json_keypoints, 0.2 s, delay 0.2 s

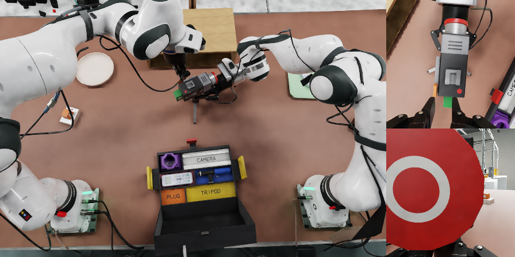R 427 1 110, -45 89 -6, 89 45 0, 27. L 416 57 300, 0 -9 -100, -86 -51 5, 26. Camera -57 17 1048, 33 0 -94, -2 -100 0
{"right": {"points": [480.2, -106.0, 117.4, 405.6, -9.4, 110.1, 447.8, 11.7, 110.0]}, "left": {"points": [415.9, 67.4, 419.7, 395.8, 44.8, 301.3, 435.8, 68.3, 299.2]}}

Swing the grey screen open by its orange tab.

{"right": {"points": [480.3, -106.0, 117.4, 417.6, -3.4, 110.0, 435.8, 5.7, 110.0]}, "left": {"points": [431.8, 64.0, 411.1, 410.8, 53.6, 291.2, 452.2, 74.4, 291.1]}}
